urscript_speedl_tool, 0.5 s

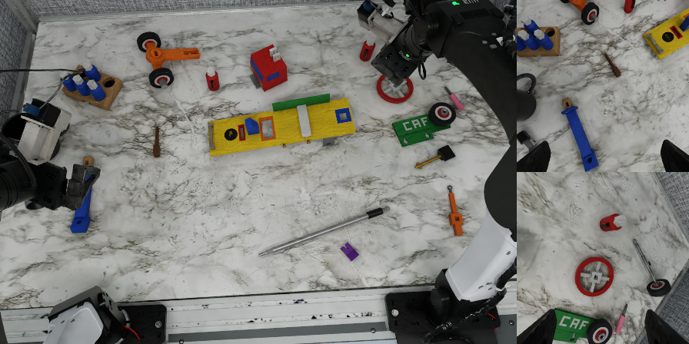R 267 632 507, 6 87 48, 64 -40 65, 75. L -313 583 254, 23 78 59, 93 1 -37, 91. Camera 790, -1 93 38, 100 1 0

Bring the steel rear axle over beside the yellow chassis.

speedl(in_tool([-0.067, 0.091, 0.092, -0.06, -0.18, -0.38]), a=5) # right
rq_move(46) # right
speedl(in_tool([0.005, 0.001, 0.002, -0.01, 0.01, 0.01]), a=5) # left
rq_move(0) # left
